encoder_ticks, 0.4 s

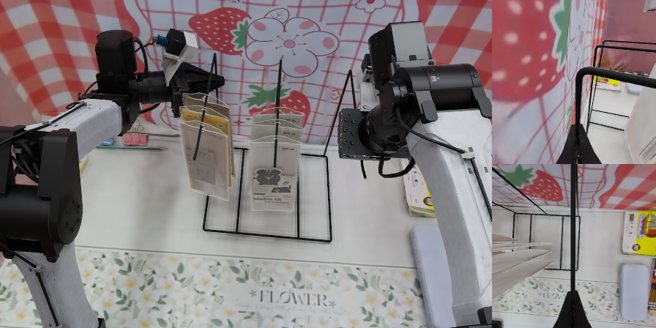R joints 9 83 93 -76 -2 7, 315 -176 267, 40 9 -91, 5 -100 -8, 3. L joints -1 112 76 17 70 19, 475 60 231, 31 -94 -12, -95 -31 -3, 3. Camera -87 -29 803, 56 4 -83, 7 -100 0
2147,2995,3108,1185,2030,2130,3,2034,3322,2915,2243,2841,2266,3

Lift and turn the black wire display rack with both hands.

2151,2970,3057,1229,2027,2143,0,2032,3348,2883,2252,2832,2288,0
